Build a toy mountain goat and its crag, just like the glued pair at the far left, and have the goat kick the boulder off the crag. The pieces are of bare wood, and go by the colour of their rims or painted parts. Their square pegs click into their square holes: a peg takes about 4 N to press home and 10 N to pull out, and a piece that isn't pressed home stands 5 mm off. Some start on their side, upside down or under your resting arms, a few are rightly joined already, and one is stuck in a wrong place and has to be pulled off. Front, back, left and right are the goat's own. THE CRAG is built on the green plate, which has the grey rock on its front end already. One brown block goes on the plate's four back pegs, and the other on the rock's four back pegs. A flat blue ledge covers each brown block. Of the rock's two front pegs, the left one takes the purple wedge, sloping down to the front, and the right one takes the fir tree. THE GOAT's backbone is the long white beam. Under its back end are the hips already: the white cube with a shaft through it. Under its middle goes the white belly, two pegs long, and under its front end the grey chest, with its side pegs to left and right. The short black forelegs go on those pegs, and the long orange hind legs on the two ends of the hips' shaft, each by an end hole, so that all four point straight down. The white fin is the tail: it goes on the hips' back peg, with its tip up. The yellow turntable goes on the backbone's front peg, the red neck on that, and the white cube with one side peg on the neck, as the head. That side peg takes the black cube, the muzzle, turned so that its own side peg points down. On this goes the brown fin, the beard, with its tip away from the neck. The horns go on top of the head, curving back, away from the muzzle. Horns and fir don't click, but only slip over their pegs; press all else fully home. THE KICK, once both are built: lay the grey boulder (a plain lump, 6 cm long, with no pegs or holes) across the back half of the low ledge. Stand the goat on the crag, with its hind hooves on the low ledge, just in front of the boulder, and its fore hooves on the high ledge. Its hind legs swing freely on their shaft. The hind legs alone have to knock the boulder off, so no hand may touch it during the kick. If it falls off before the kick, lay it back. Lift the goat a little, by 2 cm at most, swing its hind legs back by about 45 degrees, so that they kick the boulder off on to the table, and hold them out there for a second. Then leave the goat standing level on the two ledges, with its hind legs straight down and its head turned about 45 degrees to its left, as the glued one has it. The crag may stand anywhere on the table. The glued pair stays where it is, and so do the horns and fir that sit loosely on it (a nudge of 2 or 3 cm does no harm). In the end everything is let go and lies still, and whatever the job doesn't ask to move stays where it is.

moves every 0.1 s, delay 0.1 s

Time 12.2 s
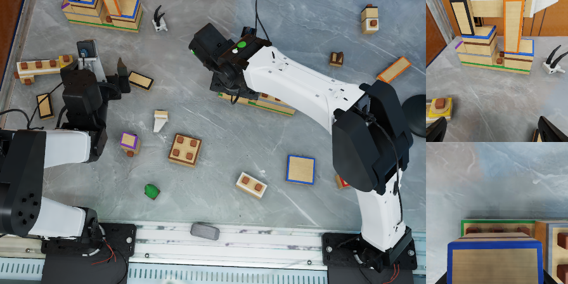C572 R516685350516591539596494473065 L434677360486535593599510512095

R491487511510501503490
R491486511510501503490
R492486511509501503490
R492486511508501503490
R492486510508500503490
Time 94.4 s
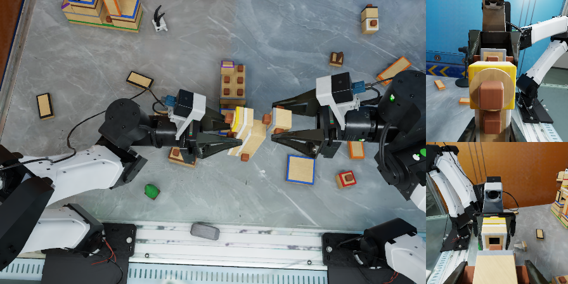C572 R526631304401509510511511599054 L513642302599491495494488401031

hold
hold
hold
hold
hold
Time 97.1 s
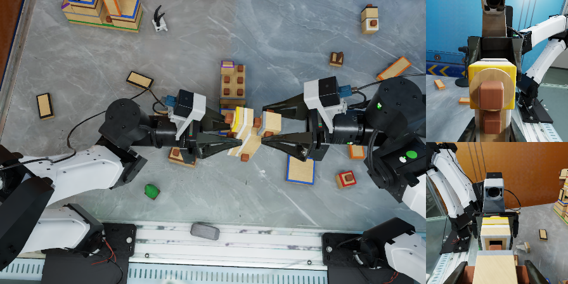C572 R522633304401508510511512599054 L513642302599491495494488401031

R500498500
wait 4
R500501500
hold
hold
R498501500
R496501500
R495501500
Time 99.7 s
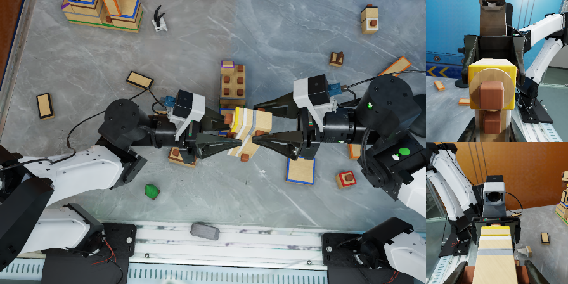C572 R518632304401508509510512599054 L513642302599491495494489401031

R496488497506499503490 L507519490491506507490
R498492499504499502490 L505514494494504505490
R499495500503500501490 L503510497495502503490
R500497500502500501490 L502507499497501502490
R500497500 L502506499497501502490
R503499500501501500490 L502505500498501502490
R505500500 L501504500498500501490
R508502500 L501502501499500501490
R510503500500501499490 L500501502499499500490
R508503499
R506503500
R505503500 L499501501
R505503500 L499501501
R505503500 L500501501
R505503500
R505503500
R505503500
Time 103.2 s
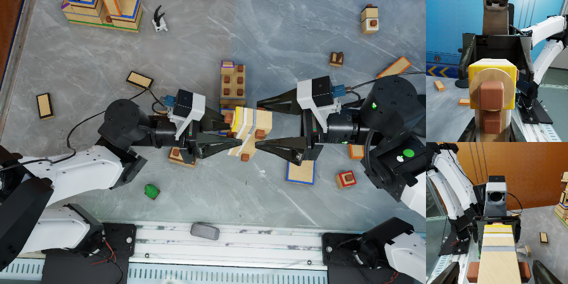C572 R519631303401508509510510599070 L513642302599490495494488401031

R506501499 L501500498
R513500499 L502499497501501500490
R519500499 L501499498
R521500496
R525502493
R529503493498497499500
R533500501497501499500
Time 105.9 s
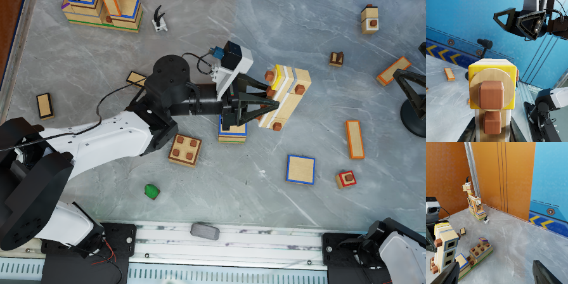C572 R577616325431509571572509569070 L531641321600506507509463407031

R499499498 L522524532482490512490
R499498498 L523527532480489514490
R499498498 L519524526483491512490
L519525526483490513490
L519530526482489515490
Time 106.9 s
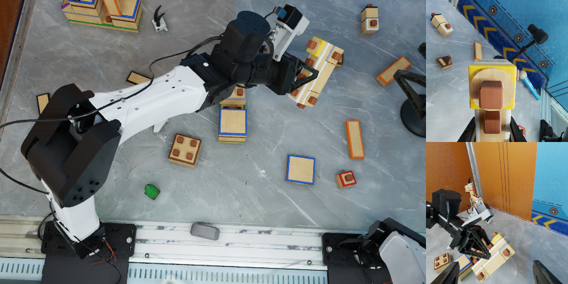C572 R577615324429509570571511570070 L552653340588544521545443431031

L506545513482485524490
L502545509483485525490
L499545506484485526490
L493545502485486527490
L489544500486486527490
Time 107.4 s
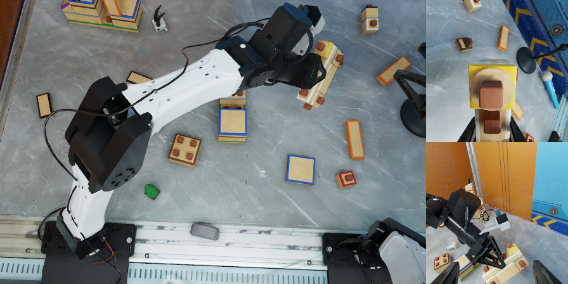C572 R577615324429509570571511570070 L557662344570568524568449447031

L484543496488486528490
L480542493489486529490
L476540490490487531490
L472538488491487531490
L466536486492488532490
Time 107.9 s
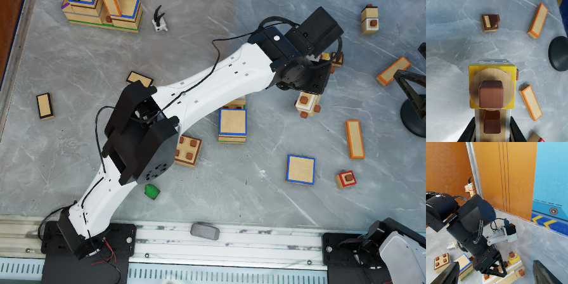C572 R577615324429509570571511570070 L556670342545586525585467459031

L461536483493488533490
L460536484494490531490
L462537486496491528490
L464535488496492525490
L472528494498494519490
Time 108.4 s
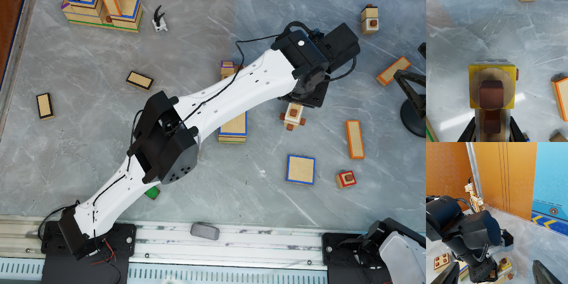C572 R577615324429509570571511570070 L548677337517596524594492467031

L480524498499495513490
L484523500499496509490
L487524500499496508490
L488525500499497507490
L490522502500497505490
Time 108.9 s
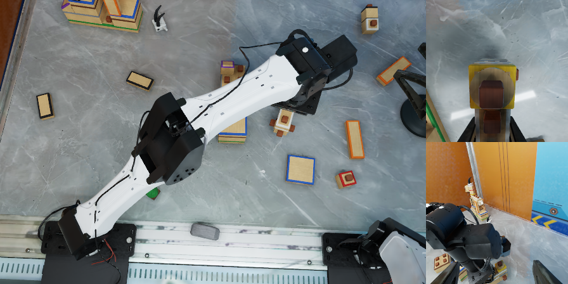C572 R577615324429509570571511570070 L545682336510597523595498469031

L491522501500497505490
L491518502500497505490
L493510503501497504490
L492509502501497504490
L491510502500497504490
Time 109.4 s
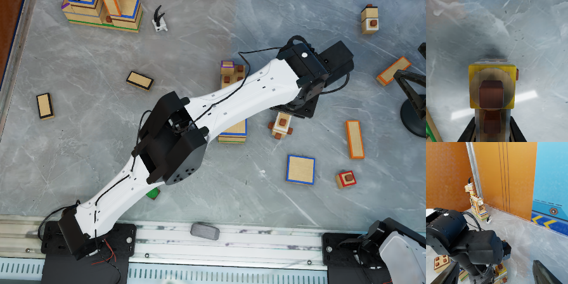C572 R577615324429509570571511570070 L545686336509597523595499469031

L491510501500497504490
L490509501500497505490
L490509500500497505490
L491508500500497504490
L492508499499498504490
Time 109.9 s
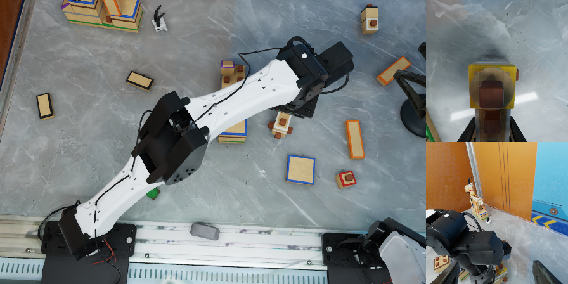C572 R577615324429509570571511570070 L544687336507597524596500471031

L494505499499499503490
L497501500
L498501500
hold
hold
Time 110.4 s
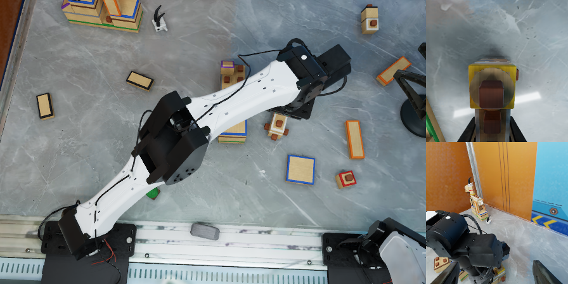C572 R577615324429509570571511570070 L543688336505597524596502471031

hold
hold
hold
L502500501
hold
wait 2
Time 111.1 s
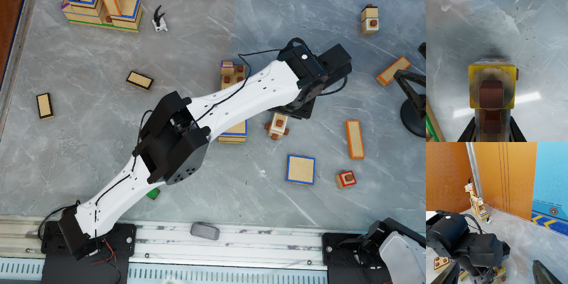C572 R577615324429509570571511570070 L543687336505597524596502471031

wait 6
L500500500500500500518
L500500500500500500518
L500500500500500500517
hold
hold
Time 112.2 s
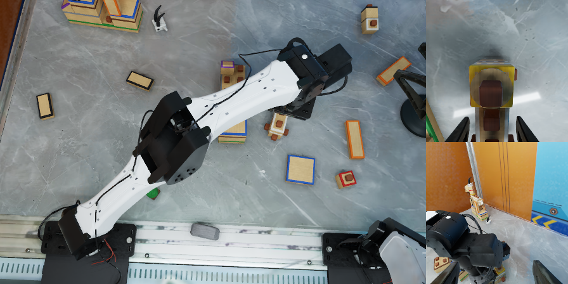C572 R577615324429509570571511570070 L543687336505597524596502471048

hold
R508500500499502499500 L499494498
R516498499499504499500 L499486496
R525496496498506499500 L499473493501500499500
R526497492497506500500 L497466491501500498500
R522497488497505502500 L499462481503499496500
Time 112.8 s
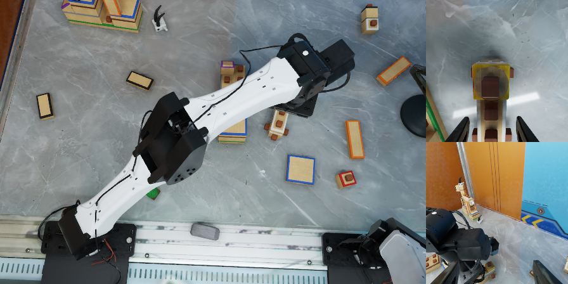C572 R586612325437511577578507562070 L543684336505597524596502471049

R516497485497503504500 L502452474505498491500
R508497484498501505500 L505448473507498489500
R504495486498500506500 L512461471506496490500
R501495487499500507500 L517481470504494493500
R502493488499501507500 L517501465500493497500
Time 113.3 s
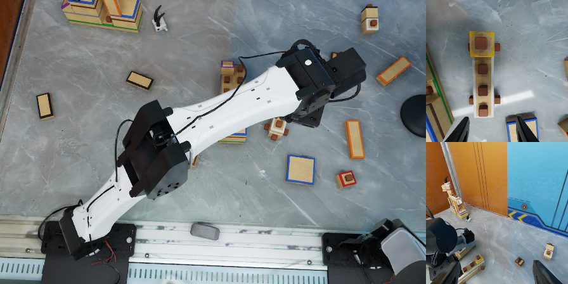C572 R594610322444513582583507555070 L546672325512595528596496472049

R499495490500499506500 L510505473499494499500
R498494492500499506500 L508508473499493500536
R497495493500499506500 L506513471499492502536
R498494492500500506500 L506518466498491504519
R497494493501499506500 L502518473498493505500
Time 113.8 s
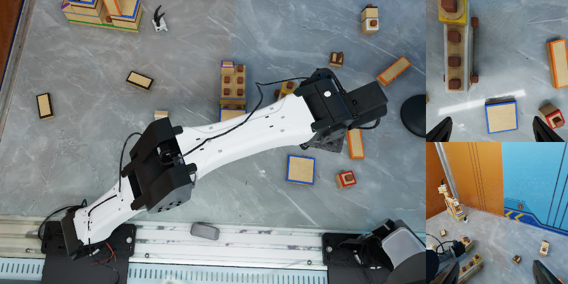C572 R597609320448512584585508552070 L551673312512595527597494477084

R495495494501498506500 L502518472498494505500
R494497496500497506500 L501513478499493504500
R494498497500497506500 L501509480500493503500
R494497497500497506500 L500508483500494502500
R494498496500497506500 L499508484500495503500
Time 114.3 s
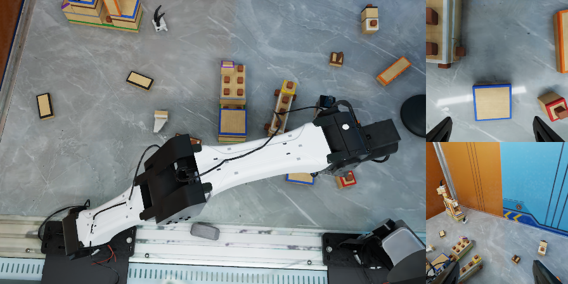C572 R597608319448512585585508552070 L553679301507596525598498482084

R495498497500498505500 L498509489500496503500
R497499498500498504500 L497512494500496503500
R498499499 L497512497501497502500
L497512497501498502500
L497513497501498502500
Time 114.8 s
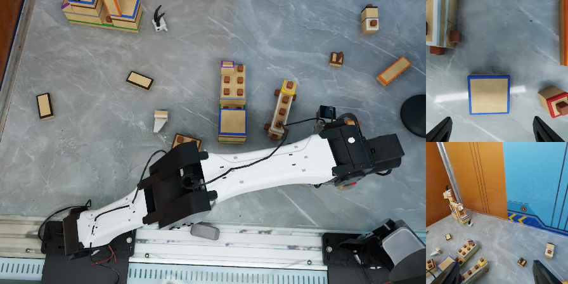C572 R596608318445509583584512554070 L553682298505597525599499485084

L498513496
L499511497
L498509498
L498506499
L497506499
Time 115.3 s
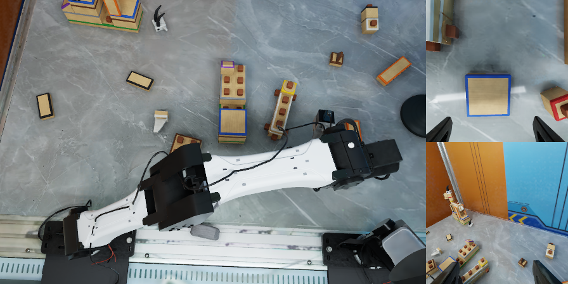C572 R596607318445509583583512554070 L554683298505597525599498485084

L497507499
L497507499
L497506499
L498504499
L499502500
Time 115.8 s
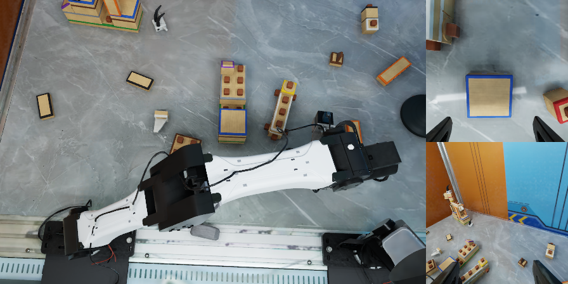C572 R596607318445509583583512554070 L553685297504596526599500486084

hold
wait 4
L498505502
L497509505
L496514506500501501500
L499511506
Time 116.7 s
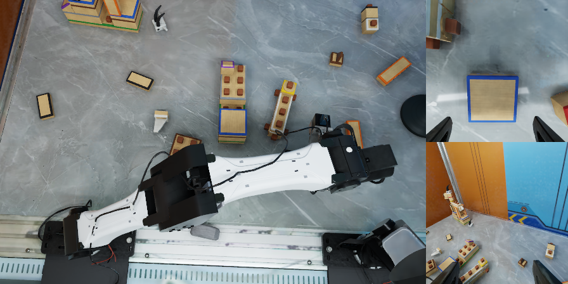C572 R596607318445509583583512554070 L552689297501597526599502486084

L502510507
L502510508
L502509508
L501507508
L501508507
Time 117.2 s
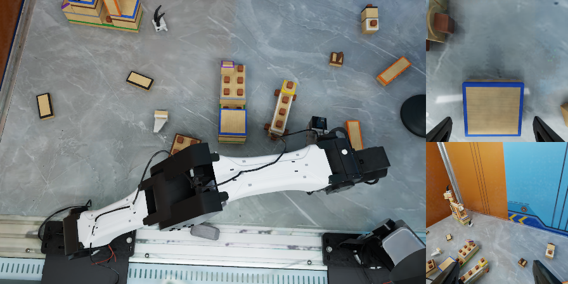C572 R596607318445509583583512554070 L552693298503596526599501486084

L500509506
L500510507
L499510507
L500506506
L499503505
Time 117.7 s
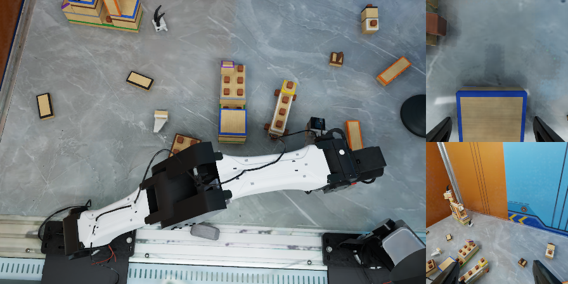C572 R596607318445509583583512554071 L552696299503596526599501486084

L500501504
L499500504
L499500504
L499500504
L498500503
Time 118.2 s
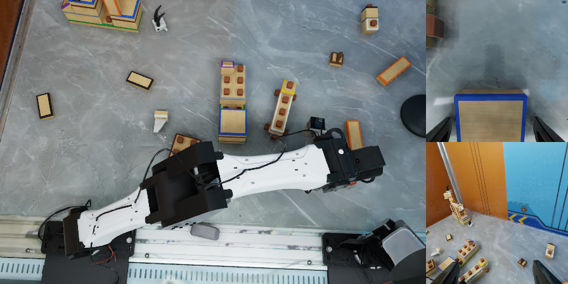C572 R596607318445509583584512554071 L553696300503596526599501485084

L499501502
hold
hold
hold
L501499499500500500460
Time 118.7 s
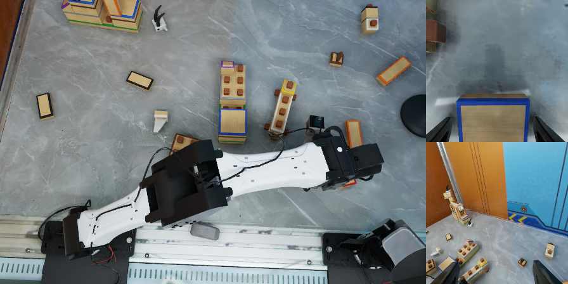C572 R596607318445509583584512554071 L552696300503596526599501485084

L500499499500500500460
L500499499500500500460
L500499499500500500460
L500499499500500500460
L500499499500500500460
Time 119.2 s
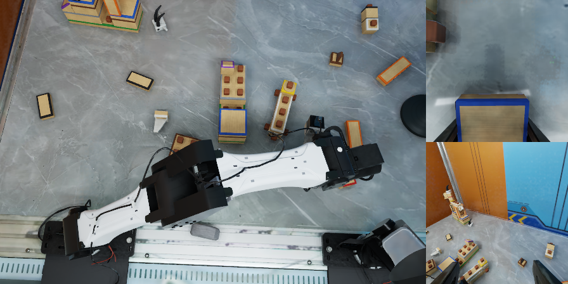C572 R596607318445509583584512554071 L552696300503596526599501485063

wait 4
L500492500
L500483500
L498469502
L498457504
L482452512500501499490
L466449520
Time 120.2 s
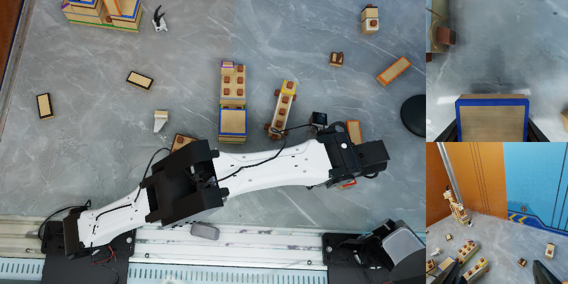C572 R596607318445509583584512554071 L552690301502596526599502484064

L455452523500502499490
L455455522500503497490
L462463516500504497490
L466472511499505496490
L467476509499505495490
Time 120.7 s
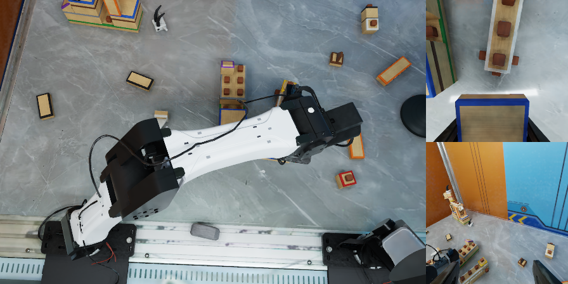C572 R596607318445509583584512554071 L533678310499597526599505484064

L466478509499505495490
L466476508501505494490
L466477507501505493490
L467480504501505494490
L466483503501505494490
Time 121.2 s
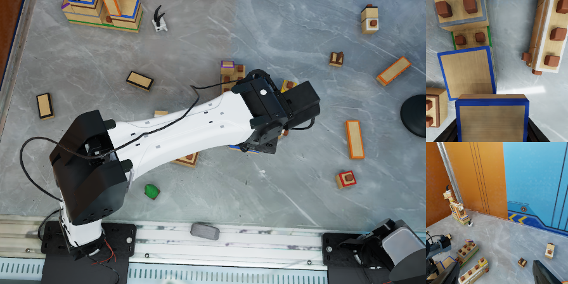C572 R596607318445509583584512554071 L515673313499597524598506481064

L466487501502505494490
L465489499502505494490
L466491498502505494490
L467494498502505493490
L468497496502505494490
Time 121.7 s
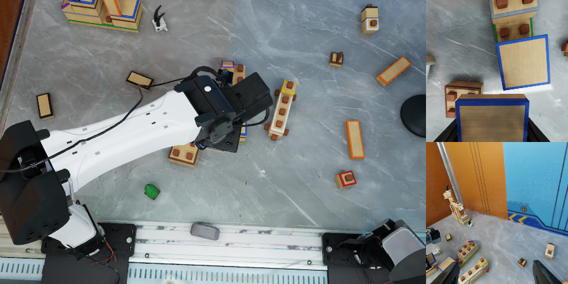C572 R596607318445509583584512554071 L497673313500597524598506478064

L473502496502504494490
L482504497503504494490
L489506498503504494490
L493505499503504494490
L499500501503503493490
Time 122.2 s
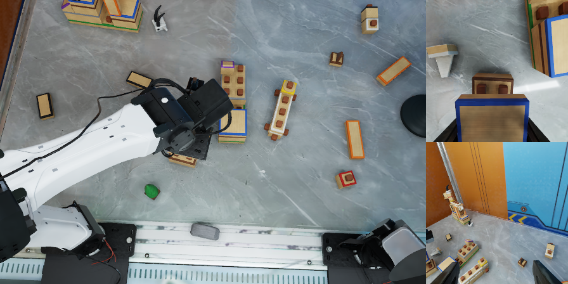C572 R596607318445509583584512554071 L485677310500597524597506476064

L503500503503502493490
L507500504502501493490
L507503504502501494490
L507503503502501494490
L507504503502501495490
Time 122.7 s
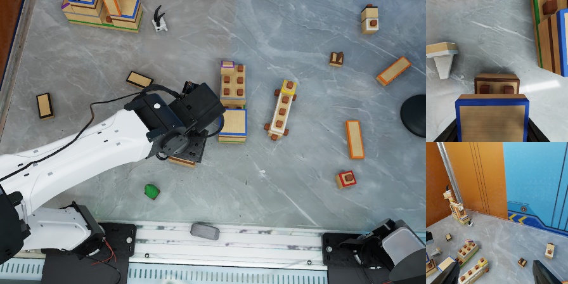C572 R596607318445509583584512554071 L484680310502597525597504475064

L507505503502501495490
L507503503502501495490
L506501503501501495490
L507499503501501496490
L507498503501500496490
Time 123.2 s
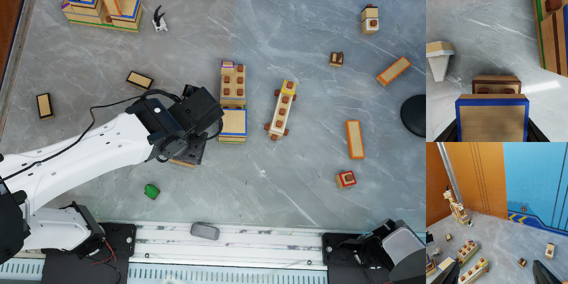C572 R596607318445509583584512554071 L484682310503597525597504474064

L506498502501500496490
L506498502501500496490
L505498502501500496490
L503498501
L501498500
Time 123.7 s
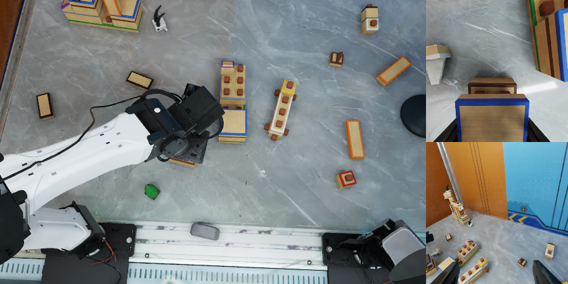C572 R596607318445509583584512554071 L486682311506597526597501474064

L500498500
L500497500
L500498501
hold
hold
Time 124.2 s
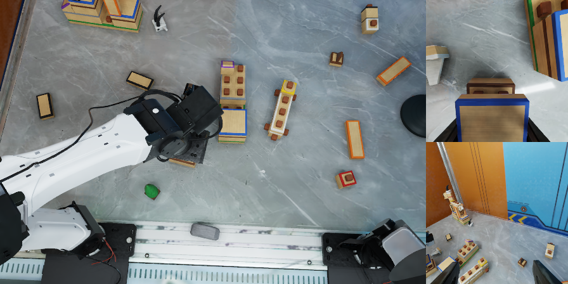C572 R596607318445509583584512554071 L486681311507596526597500475064

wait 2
L499502500500501501490
L498505501
L497507501499502501490
L498509500
L499510500
L501509500
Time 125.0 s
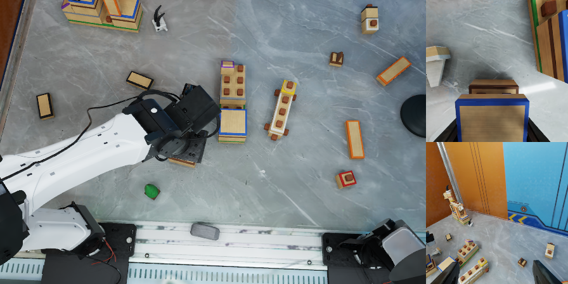C572 R596607318445509583584512554071 L485683311507596526596500474064

L501507500
L501505500
L500505499
L499505499
L499505499
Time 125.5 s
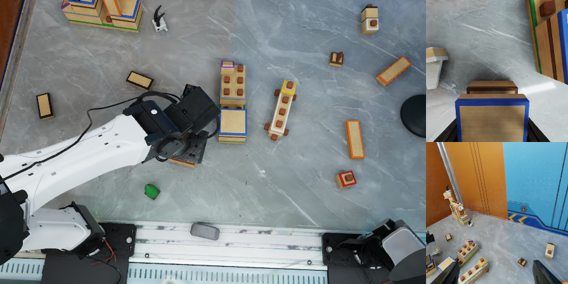C572 R596607318445509583584512554071 L486684311507596526596500473064

L499504499
L499502499
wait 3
L500500499
L501500499
hold
L501501499
L501503499
L501504499
L500505500
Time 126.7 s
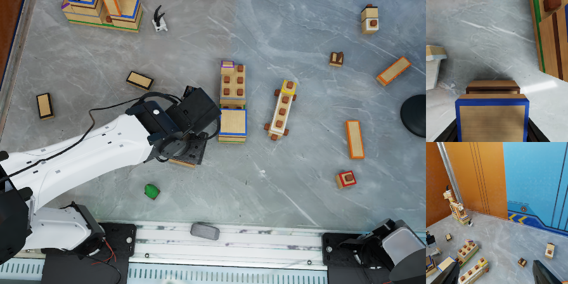C572 R596607318445509583584512554071 L485685311506597525596501473064

L500505500
L501503500
L501502499
hold
hold
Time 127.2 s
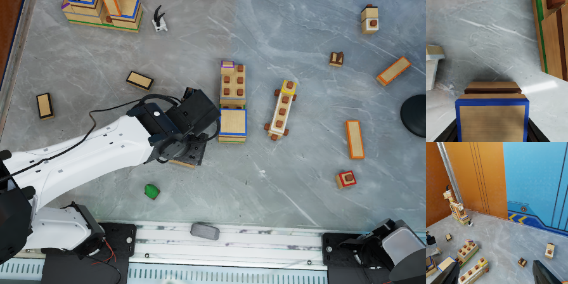C572 R596607318445509583584512554071 L485686311506597525596501473064

L493512492496500503490
L485522483492500507490
L482527479490500508490
L474532470485500512490
L466538460481500516490
L464538459480501517490
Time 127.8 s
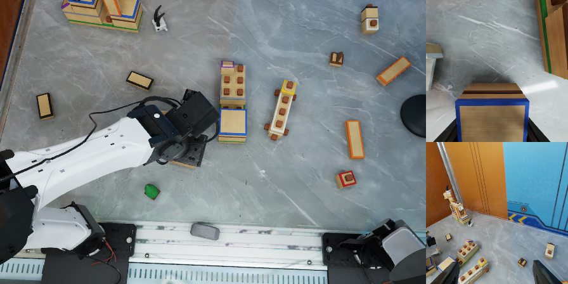C572 R596607318445509583584512554071 L485688311506597525596501473064

L455540449475500520490
L457535452476500519490
L458535452477501519490
L459535451477501519490
L459535452477501519490
L458535452477500519490
L458535452477500519490
L458535453477500519490
L458535453477500519490
L458535453477500519490
L448540442472500523490
L448540442471500523490
L449540442472500522490
L449540442472500522490
L450540441472501522490
L449540441472501522490
L449540441472501522490
L449540441472500522490
L449540441472500522490
L449540441472500522490
L449540441472501522490
L449540441472501522490
L449540441472501523490
L449540441472500522490
L500500500500500500490
hold
L501501501
L499506497497501502490
L500497497497501502490
L500489497497501502490
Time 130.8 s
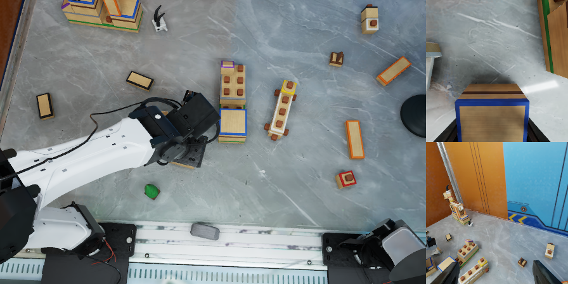C572 R596607318445509583584512554071 L485688310506597525596501473064

L500475498497500502490
L501461500
L509448510500499500490
L514441516500497500490
L519450523500495500490
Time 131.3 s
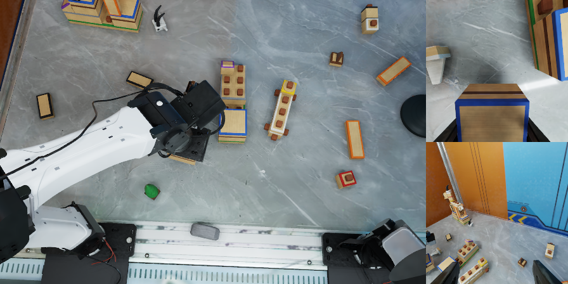C572 R596607318445509583584512554071 L488675313505597524596501473064

L519467525498494502490
L515481524497493503490
L516486526497492503490
L519485530499492501490
L520485532500492500490
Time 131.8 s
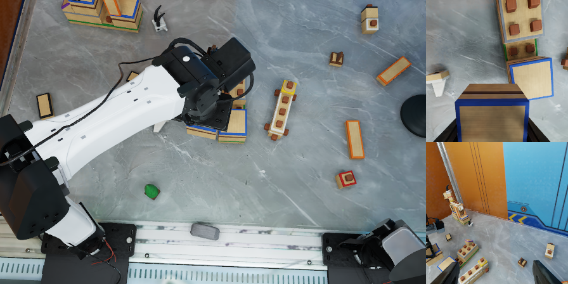C572 R596607318445509583584512554071 L499667324503597522598502479064

L520489533500491500490
L520491534500491501490
L519493534500491501490
L516498530500491501490
L510501525500492502490
